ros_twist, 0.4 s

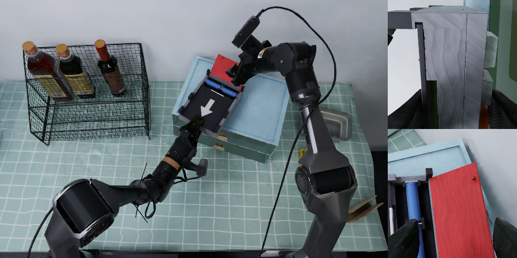R 500 -125 291, 49 37 -79, 77 -62 18, 54. L 370 -22 182, 86 -51 0, 0 0 -100, 43. Camera -1 1 937, 43 -1 -90, 0 -100 1

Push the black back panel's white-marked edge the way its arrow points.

right_twist: {linear: {x: -0.043, y: 0.017, z: -0.040}, angular: {x: 0.03, y: 0.11, z: 0.06}}
right_gripper: {position: 0.054}
left_twist: {linear: {x: 0.000, y: 0.000, z: 0.000}, angular: {x: 0.00, y: 0.00, z: 0.00}}
left_gripper: {position: 0.000}
